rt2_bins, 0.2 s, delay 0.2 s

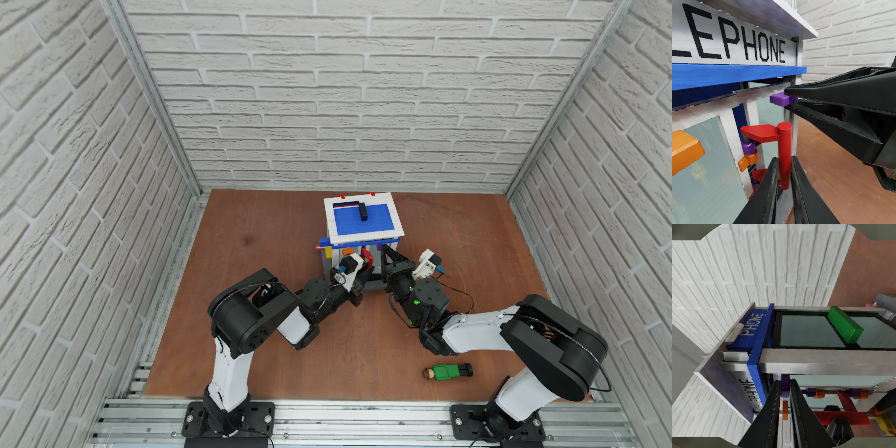R 347 -58 199, 93 36 1, 1 -1 -100, 9. L 330 -17 143, 67 -74 0, -74 -67 0, 11. Camera -121 68 897, 62 0 -78, 1 -100 1

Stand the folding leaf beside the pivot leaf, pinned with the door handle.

0 128 128 128 128 128 128 255 128 128 129 128 127 128 181
